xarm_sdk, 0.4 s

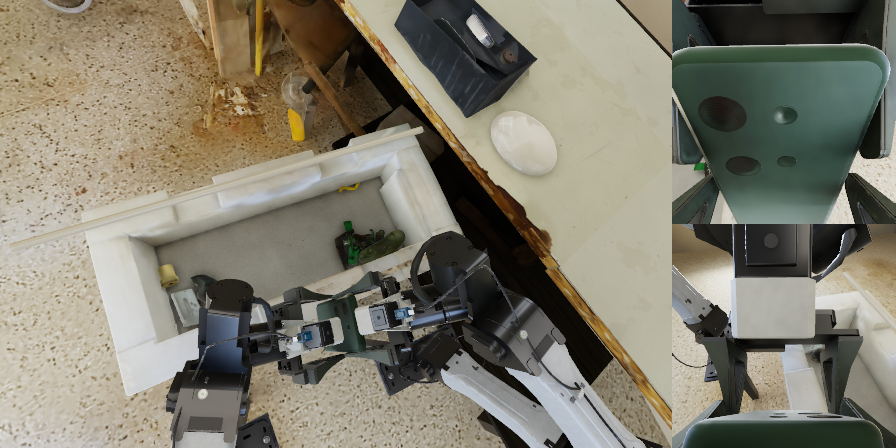R 161 -39 470, 15 88 -44, 98 -18 -2, 82. L 162 -25 427, -18 -93 -32, -98 19 1, 91. Camera 203 69 993, 20 -28 -94, -38 -91 19
right.set_servo_cartesian([161.3, -39.2, 470.4, -177.5, -63.7, 77.3])
right.set_gripper_position(758)
left.set_servo_cartesian([161.7, -24.6, 427.2, 178.8, -71.5, -100.0])
left.set_gripper_position(840)

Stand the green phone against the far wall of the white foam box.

right.set_servo_cartesian([164.9, -38.6, 471.6, -176.6, -63.1, 75.9])
right.set_gripper_position(646)
left.set_servo_cartesian([168.8, 7.2, 431.2, 177.1, -70.7, -98.2])
left.set_gripper_position(850)
